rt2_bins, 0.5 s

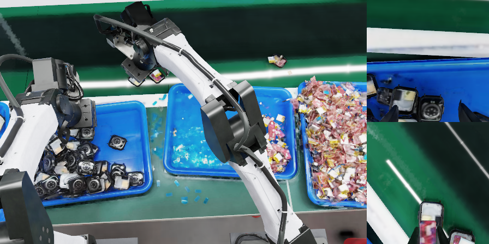R 480 119 56, 23 40 -89, 79 -61 -7, 16. L 343 253 69, 33 2 -94, 5 -100 0, 60. Camera 1 -5 828, 39 0 -92, -4 -100 -2

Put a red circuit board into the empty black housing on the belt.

0 128 128 128 128 128 128 253 128 128 128 128 128 128 88
